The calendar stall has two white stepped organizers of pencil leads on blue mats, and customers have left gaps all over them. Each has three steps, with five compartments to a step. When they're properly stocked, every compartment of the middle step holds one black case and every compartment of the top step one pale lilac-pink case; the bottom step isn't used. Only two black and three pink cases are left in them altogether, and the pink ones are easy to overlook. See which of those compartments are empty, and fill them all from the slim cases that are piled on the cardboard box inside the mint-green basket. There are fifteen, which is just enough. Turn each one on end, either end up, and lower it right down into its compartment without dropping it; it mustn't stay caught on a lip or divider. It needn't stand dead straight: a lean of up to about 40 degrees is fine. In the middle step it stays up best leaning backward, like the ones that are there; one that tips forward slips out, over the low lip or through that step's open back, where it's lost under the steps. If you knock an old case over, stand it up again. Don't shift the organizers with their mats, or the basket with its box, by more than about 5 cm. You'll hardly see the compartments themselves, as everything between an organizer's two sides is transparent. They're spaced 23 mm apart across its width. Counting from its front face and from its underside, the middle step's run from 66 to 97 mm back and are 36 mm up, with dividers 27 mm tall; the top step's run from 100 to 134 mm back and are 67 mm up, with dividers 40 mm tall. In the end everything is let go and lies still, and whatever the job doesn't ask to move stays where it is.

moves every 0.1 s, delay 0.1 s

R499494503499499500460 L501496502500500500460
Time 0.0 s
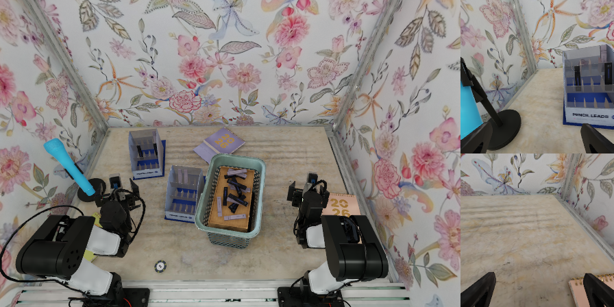C551 R574701375526529592597493475093 L396689372462504592590524536093

R497489506499499500460 L501493503499500500460
R494470510498497499460 L503482506498501499461
R491451515499496499471 L503471508498501499481
R488437508498495498480 L505465505496502498490
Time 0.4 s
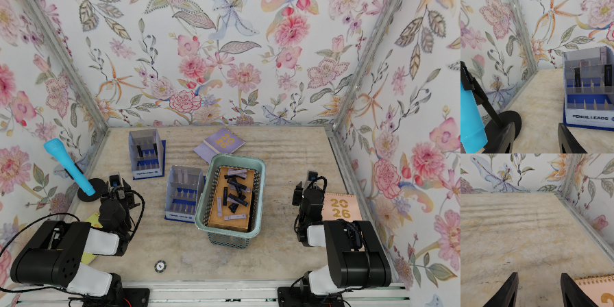C551 R574695377526530592597492475030 L396682373462503592590523537036

R485439498494494498494 L506469500493502498500
R477454489485490496500 L510480500487504497500
R469466485479487495500 L515487503483507496500
R450483489471479493500 L523496510477510495500
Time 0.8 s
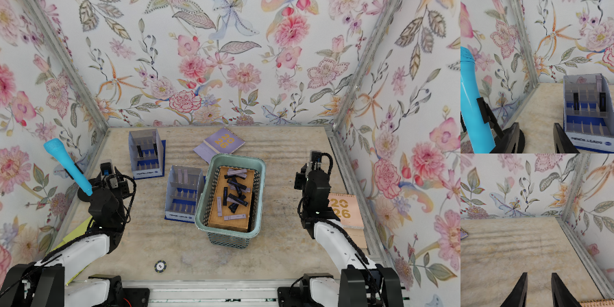C551 R568670378520529594598490483025 L398667374463503593591521535035

R436496492465474492500 L530501514474513493500
R425505488461469490500 L535504511472515492500
R421511482460467488500 L535505505471516491500
R424512467460466486500 L535506496469515490500
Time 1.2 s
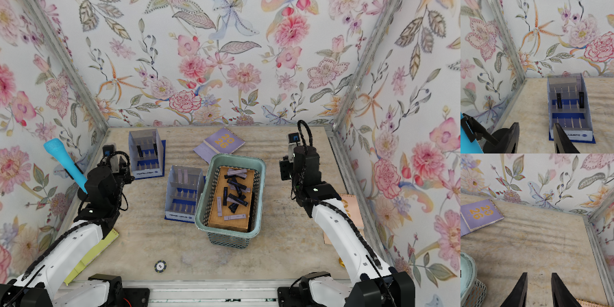C551 R545663379496554584597482516025 L406659379476522595596521519035

R428509456461465485500 L536506489468514489500
R436504442462465484500 L535504477468513489500
R442501432463465483500 L533504468468513488500
R454500423464467482500 L529504459468511489500
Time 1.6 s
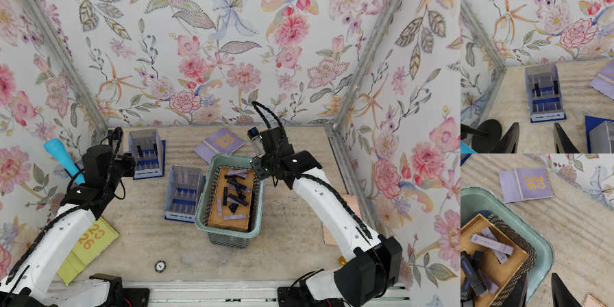C551 R519661369479579557581482556025 L416654377492546589599514502035

R464500418464468481500 L526503453468510489500
R481502428470475484500 L521506456472507491500
R493503439475481486500 L515508460476505493500
R505504457483489490500 L509513471482503495500
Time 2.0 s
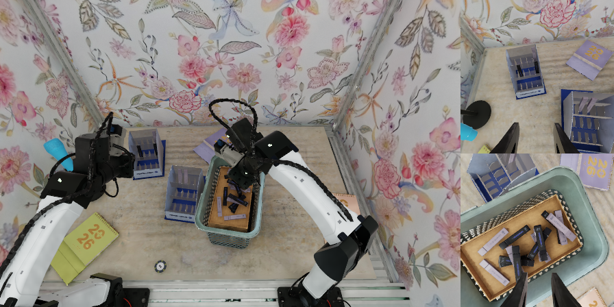C551 R507659351479594528559490580025 L423650367504564577600505491035

R507502473489494493500 L506512481488502497500
R506502484493496496500 L504509488492501498500
R503500490495497498500 L503504493496501498500
R500499492496498499500 L503501496497500499500
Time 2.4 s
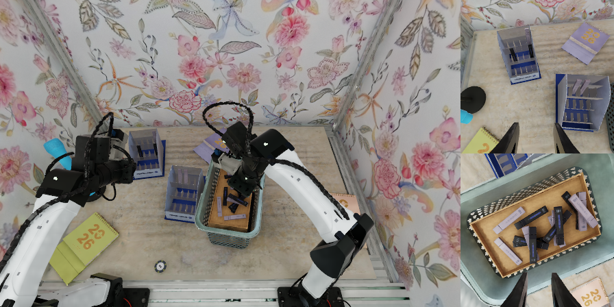C551 R508659346483596520556493583025 L423653363505571570599503490035

R500499494497498499500 L503499497
R500499495 L502498498
R500500496 L501498499
R499500497
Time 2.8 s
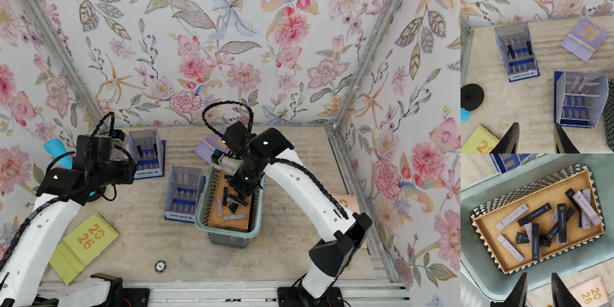C551 R509659344483597518555494584025 L424653362506572569599502490035

hold
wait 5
R501508501498500498500
R503517501496500495500
R505531500492501492500
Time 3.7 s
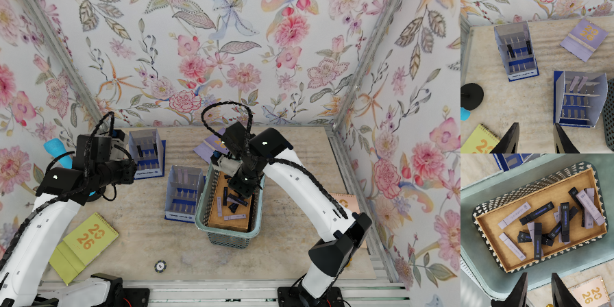C551 R508660344484597516554495584025 L424653362506572569599501490035

R507542498489501488500
R507539499490501489500
R505529501493501492500
R505516501497501496500
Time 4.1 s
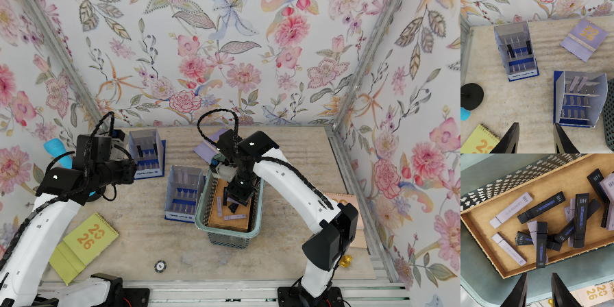C551 R509671343493600505554499584025 L424653362506572569599501490035

R505508501
R505505501
R505504501
R505504500
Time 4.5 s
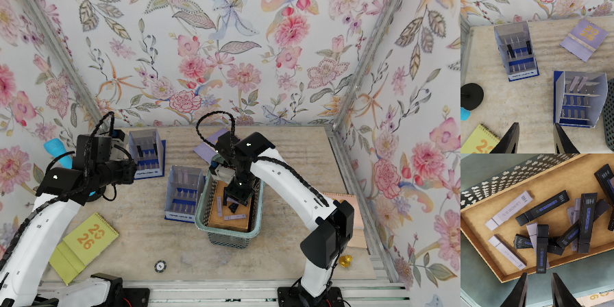C551 R509672343494600504554500584025 L424653362506572569599501490035

R504504500
R503502500
R502499501
R502498501
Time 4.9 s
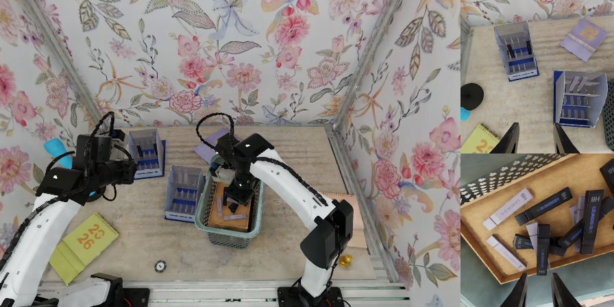C551 R509673343495600504554500584025 L424653362506572569599501490035

R502498500
R501498500
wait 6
R501498500
R502498500501501500500
R502498501501502500500
R503499501
R502500500
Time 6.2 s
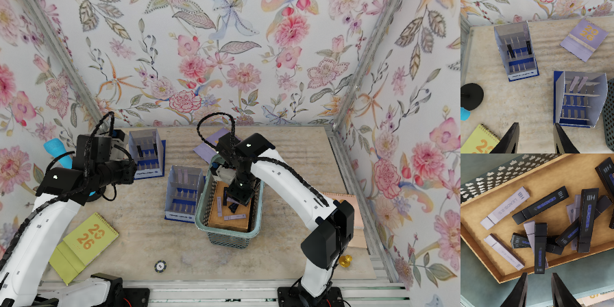C551 R510672343495600505554499584025 L424653362506572569599501490035

hold
hold
hold
hold
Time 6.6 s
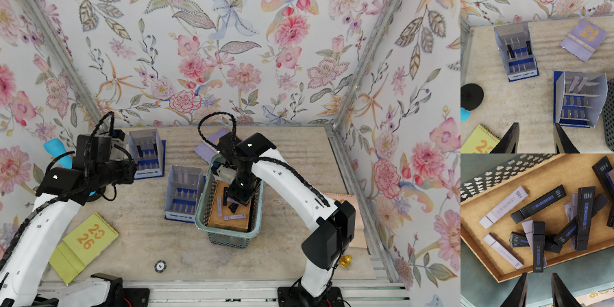C551 R510672343495600505555499584025 L424653362506572569599501490035

hold
hold
hold
hold
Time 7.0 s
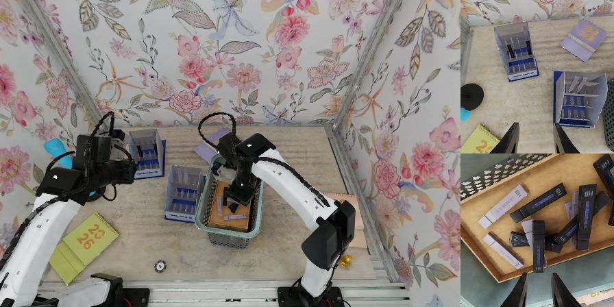C551 R511673343496600505556498583025 L424653362506572569599501490035

R499502501499500499500
R499504501
R498509502497500497500
R498514502496499496500
R498517501495499495500
R499519501495499495500
R500518500495499496500
R500515500496499497500
R499512501497499498500
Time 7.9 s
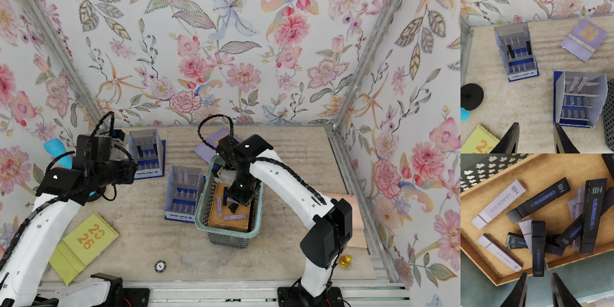C551 R511675343499600502555499583025 L424653362506572569599501490035

R498510502497499498500
R497508502497499498500
R497508502498499498500
R497508502
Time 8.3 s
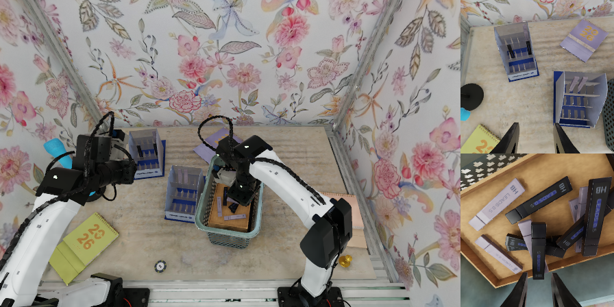C551 R511676343499600502555499583025 L424653362506572569599501490035

R497506502
R499504502
hold
hold
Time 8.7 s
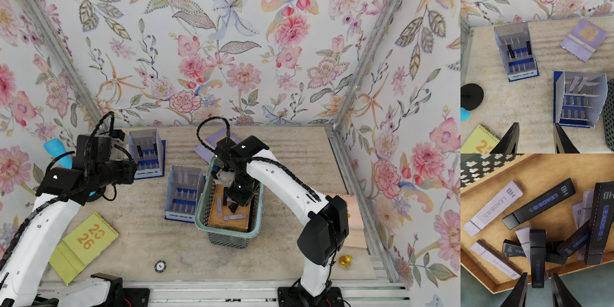C551 R511678344500600500555500583025 L424653362506572569599501490035

hold
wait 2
R499499500500500501484 L507501503500505498500
R499499500500500501484 L514502507500509497500
R499495500501500501492 L530503514501520494500
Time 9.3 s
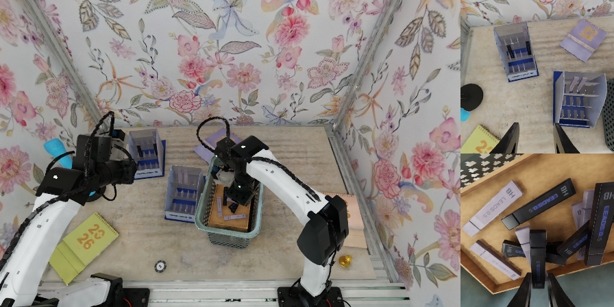C551 R511678344500600500555500583013 L425653363509572569599500487035

R499492500502500502500 L542503519502529491500
R497477502506499506500 L552500521504536489500
R496464502509499510500 L558496520507541487500
R484458508510494520505 L557491517510543485500
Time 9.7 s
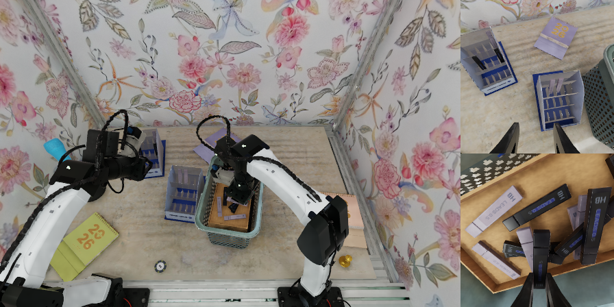C551 R509675345497600504555498584013 L439656369535571561591491459035

R474457511508489527500 L555487513513543483500
R459468521504482535500 L551483508516543482500
R446478532502475540500 L549480504518543481500
R440485538504470543500 L543478500520543480500
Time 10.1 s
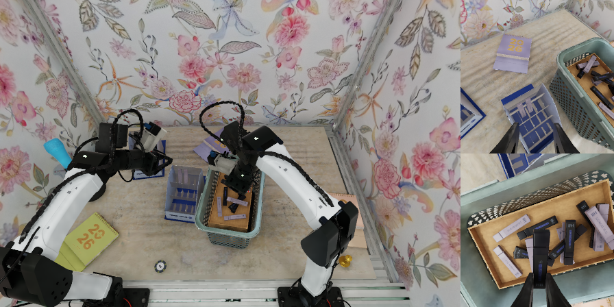C551 R502665351470595508544506590013 L455656373567557547565484426035

R437488542506466544500 L538477497521542479500
R445481541511466545500 L530476493522540478500
R452471540515467547500 L525475490522539477500
R464468530516473541500 L517477489519531480500
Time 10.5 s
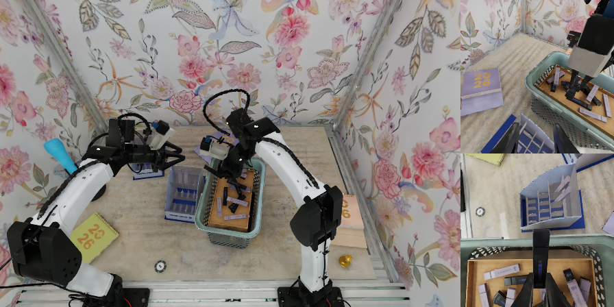C551 R488665366436577499514513598013 L466652374590536524530489405035

R473469520515478534500 L510480489516525483500
R481475508510484523500 L503484489511516489500
R487480502506489516500 L499489492506510492500
R491485499503493511500 L497493495503506495500
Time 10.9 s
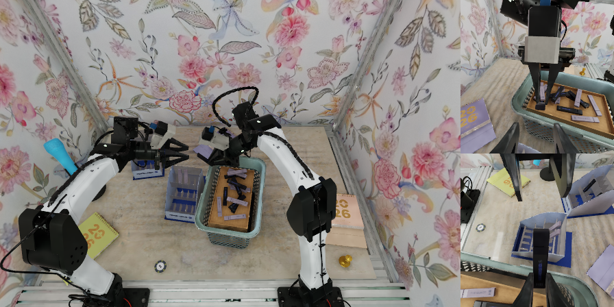C551 R482660372421560495496503600012 L469648372597523511511499401035

R495491498501496507500 L497496497501504497500
R497493499500498506500 L496498498500502498500
R497494499500498505500 L496500498
R498495499499499504500 L497501498498501498500
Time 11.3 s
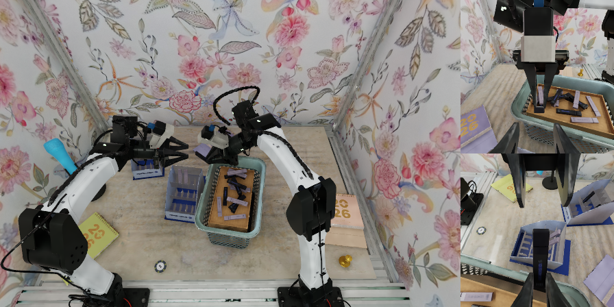C551 R481658372418557494493501600013 L469647372597521509509502400035

R499498499 L498502498
L499503498
L500504499
R501502499 L500504500
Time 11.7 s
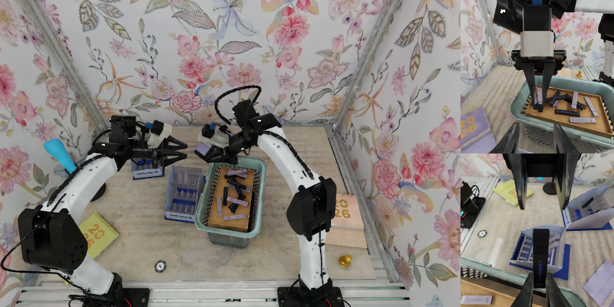C551 R481657371417555493492501600013 L468646371598519508508501400035

R501502499 L500504500
R501502500 L500502500
hold
hold
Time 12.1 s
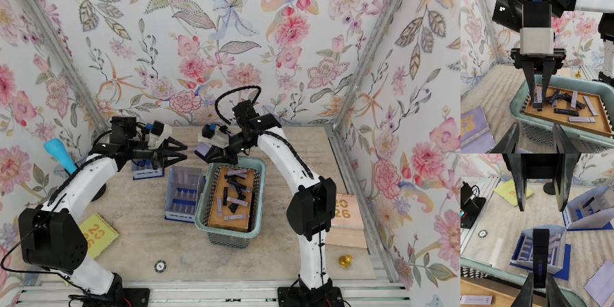C551 R481658371417555493492501600013 L468647371598519508508500400035

hold
hold
L503501500
L507503500
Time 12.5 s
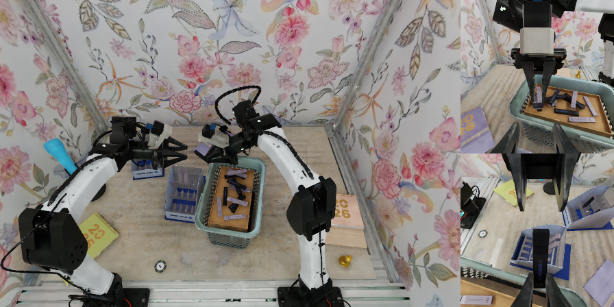C551 R481658371417555493492501600013 L468647371598519508508499400035

L516505500
L523505501
L525503501
L520500504
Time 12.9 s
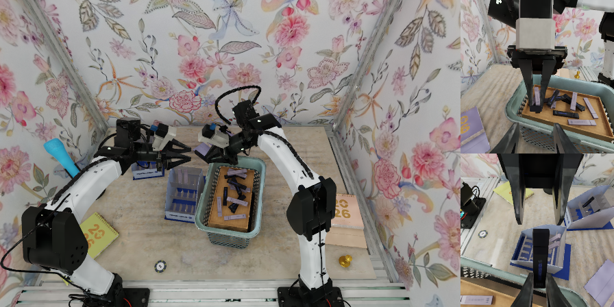C551 R481658371417555493492502600013 L473650370598519506506498400035

L511499506502497501500
L506500506501497501500
L504502504
L504503503
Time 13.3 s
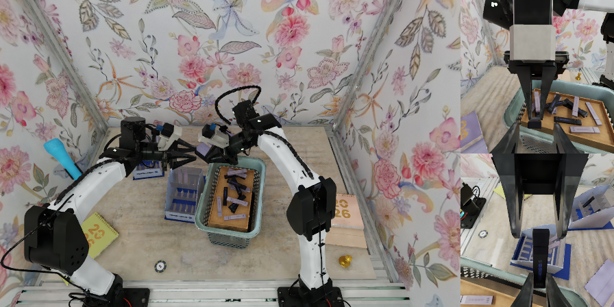C551 R481658371417555493492502600013 L475649371598518507508499400035

L504503502
L504502502
L503502502
L502501502
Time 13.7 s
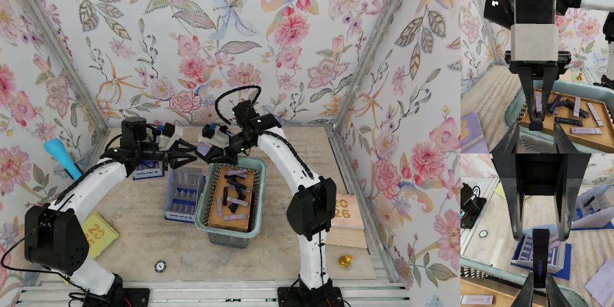C551 R481658371417555493492502600013 L476649371598519508508499400035

L501501502
hold
hold
hold
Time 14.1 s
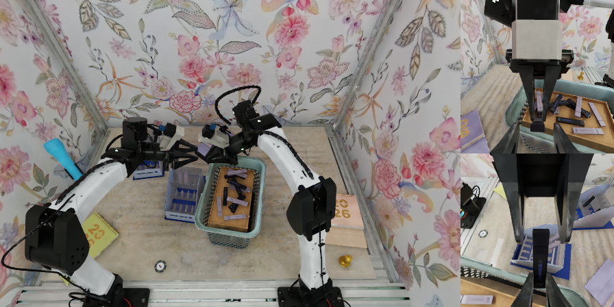C551 R481658371417555493493502600013 L476650372598520509509499400035

hold
L500499499501501500474
L500499499501501500474
L500499499501501500487
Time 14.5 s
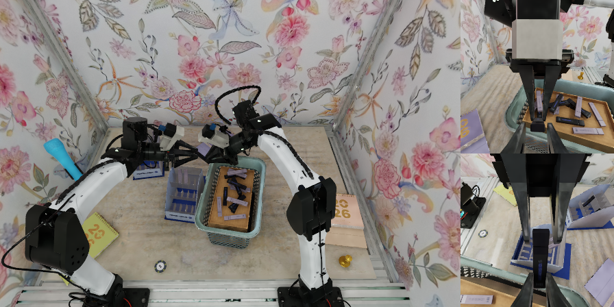C551 R481658372417555493493502600013 L476650372598520508509499400012

hold
hold
hold
R500499499501499500522 L500499500501500500506
R500499499501499500522
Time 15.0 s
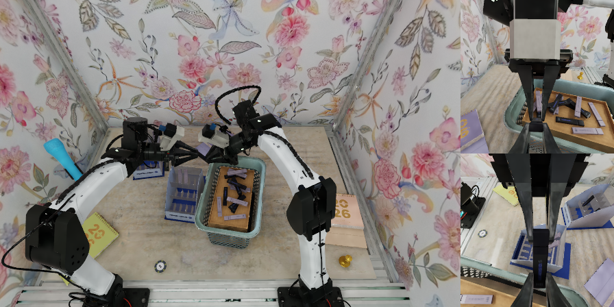C551 R481658371417555493493502600020 L476650372598520508509499400012

R499499499500499500514
hold
hold
R499503500
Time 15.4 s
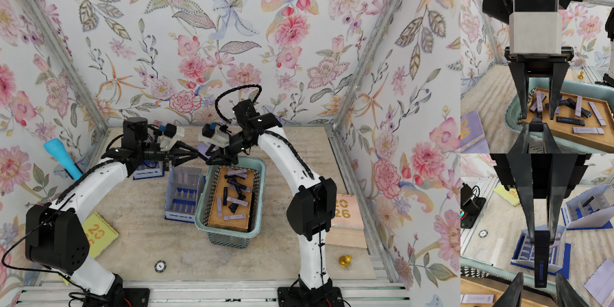C551 R481657371417555493493501600034 L476650372598520508509500400012

R503500500
R508497501
R515495499499502497500 L495498500
R520494498498504494500 L490497500
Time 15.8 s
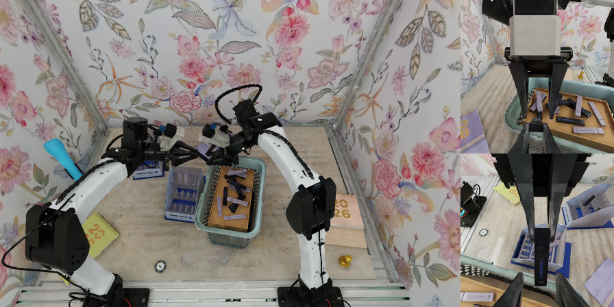C551 R483657372418556493493502600034 L476650372598520508509500400012

R520502492495508488494 L487497502495496504500
R519507488494510482494 L485497504491492507500
R520512485493513478500 L491502507483484513500
R523510483494515476500 L497512510476476519500
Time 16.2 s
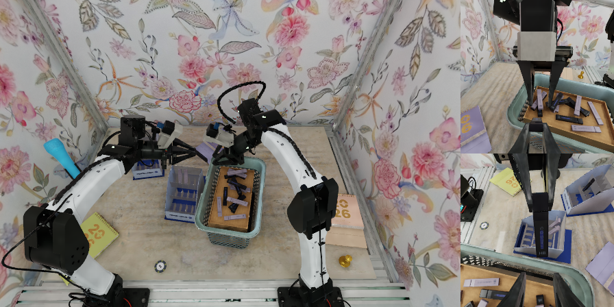C551 R488661371426567495501509600029 L474648373596525512514495401012

R524506480496516475500 L499517509471469523500
R526503479497517475500 L499519506470465525500
R530503479498518474500 L490524503471460525500
R533506480498519474500 L481528502473456526500
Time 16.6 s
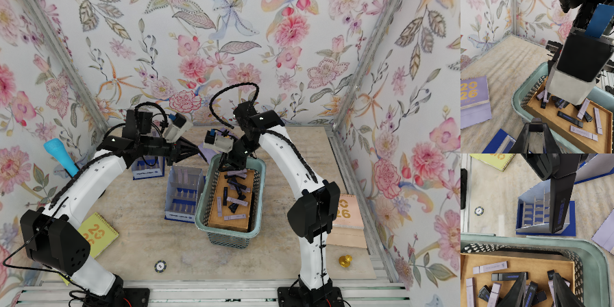C551 R494664367443582501516510598029 L477650375582549528543479412012

R536506480499519474500 L470535500477452526500
R538504481500519474500 L464534498482451526500
R538502483501518475500 L456530496489449526500
R537501484502517476500 L450525494495448526500
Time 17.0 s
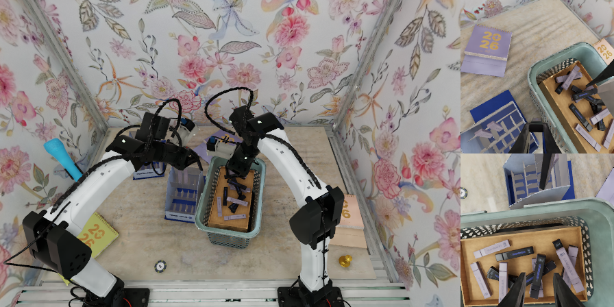C551 R502667363466594506533506594029 L472661374550575543579480442012

R531508486500514479500 L450522493500453522500
R525513488498511482500 L452522493504459519500
R518513491497507487500 L460529497505470514500
R512512493497505491500 L471533500505479509500
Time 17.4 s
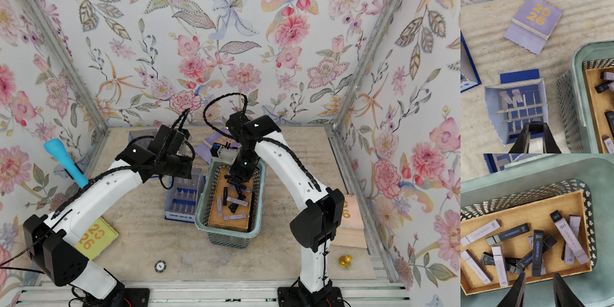C551 R509670360483598507543501590029 L463670371516583554597498474012

R508509494498503494500 L481533504505487504500
R505508495498502496500 L489531506506491501500
R504505496499502497500 L494519507507494499500
R503504496499502497500 L496511507508496499500
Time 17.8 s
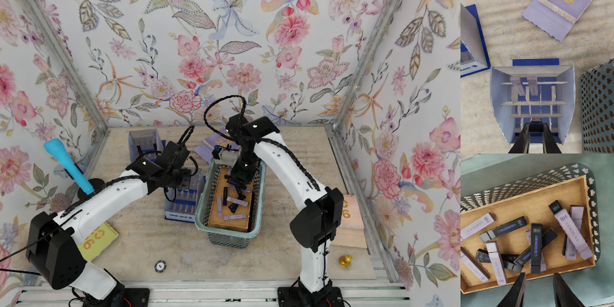C551 R510672360486599506544501590029 L458684370507584553598503483012

R503504496499502497500 L497500507508497498500
R503504496499502497500 L497495505507497499500
R502503497 L496493503505497499500
R501501498 L495492502505497500500
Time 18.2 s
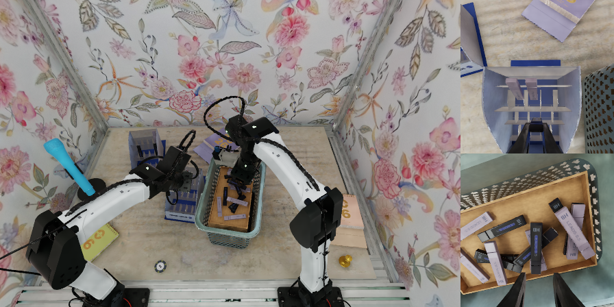C551 R510673359488599505545501589029 L459686371508583556599502483012

L495493501504497500500
L494494501504497500500
L495495500503498500500
R500498499 L496498499
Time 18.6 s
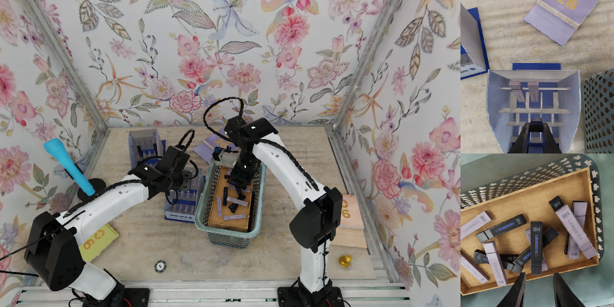C551 R510673359489599506546500589029 L458684371508581558599502485012

R500498499
R500498499
R500498499
hold
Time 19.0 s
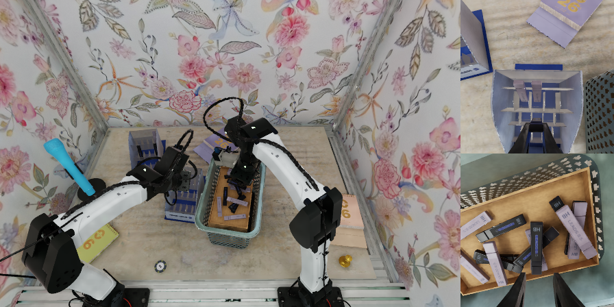C551 R510673359489599505546500589029 L458684371507581559599502486013

hold
R500500500 L500502500
R499503500 L500504500
R498507500 L501509500
R497510501 L501512501
R497508502 L501514501
R497505503503500503500 L502515502
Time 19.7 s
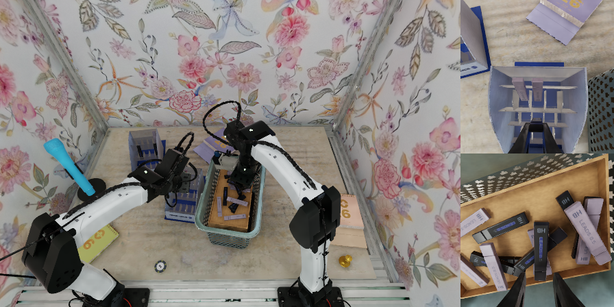C551 R511678357491600502546503589029 L457688371507581559599502486013

R497500503504500503500 L502516502
R497497503504500503500 L502516502
R497495503504500503500 L502517501
R497496503503500503500 L502516500
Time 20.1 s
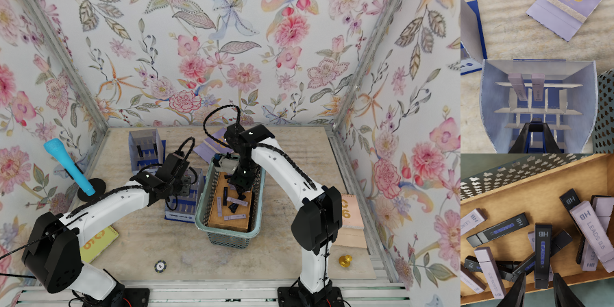C551 R511679357490599503545502589029 L457692370507581559599502486013

R498496503503500502500 L502516499
R498496503502500502500 L502514498
R498496503502500502500 L502511498
R498496502 L502508499
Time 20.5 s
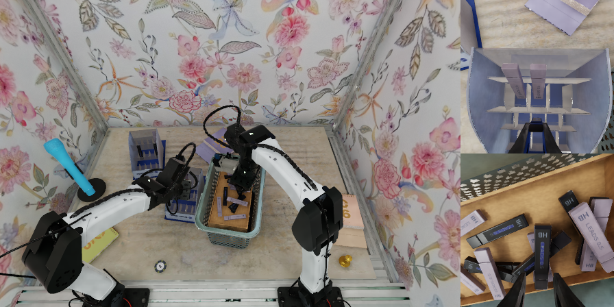C551 R511679358490599504545501589029 L457696369507581558599502485013

R498496502 L502504501
R499497501 L502502501
L502502501
L502503501
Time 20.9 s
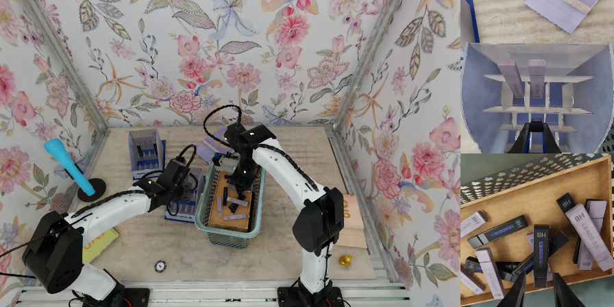C551 R510678358489599505545501589029 L457697369507580559599502485013

L501503500
L501503500
L500503500
L500503500
L500503500
L500503500
L500503500
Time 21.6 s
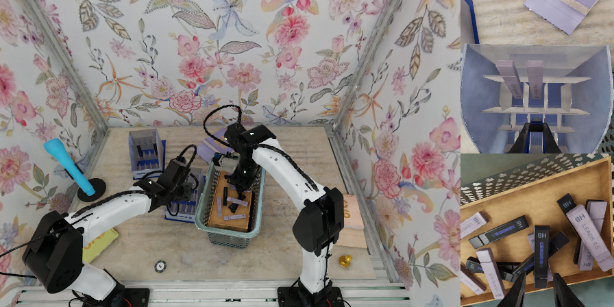C551 R510678358489599505545501589029 L457697369507580559599502485013

hold
hold
hold
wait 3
R500500500500500500480 L500500500500500500514
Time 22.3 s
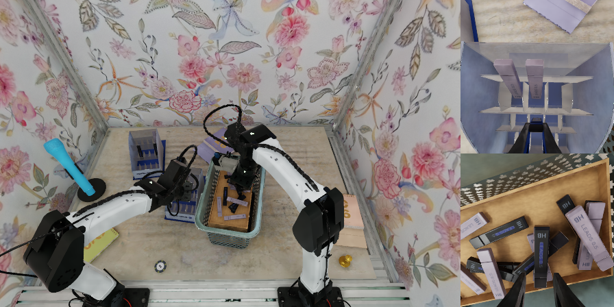C551 R510678358488599505545501589029 L457697369507581559599502485013

R500500500500500500480 L500500500500500500509
R500500500500500500490
hold
hold
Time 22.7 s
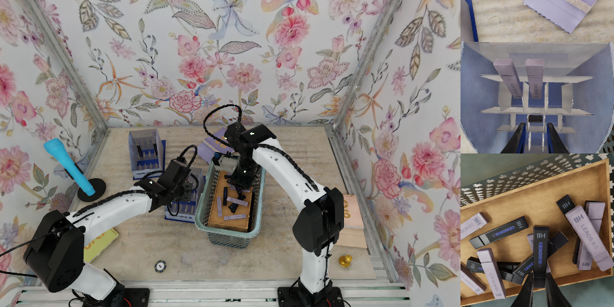C551 R510678358488599505545501589013 L457697369507581559599502485022

hold
R500500500500500500505
R500498500 L500498499
R500495500 L500496499
R500483500502500501500 L499488497
R500473500503500502500 L499481495
R495469500504499507500 L499463492
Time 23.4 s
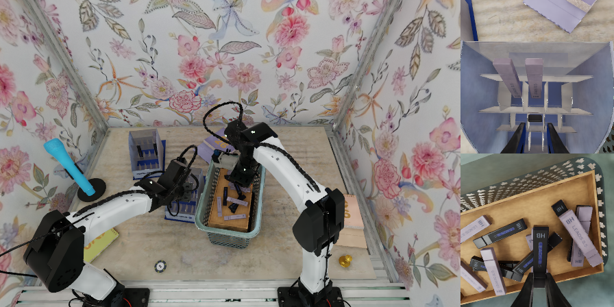C551 R509672360486598510545498589012 L457698369506581558599503485022

R491470500504497511500 L500446490501501498500
R479484503501493517500 L505441491500508495500
R469492509500489523500 L508448491497515492500
R461497516500485528500 L516466493494527489513
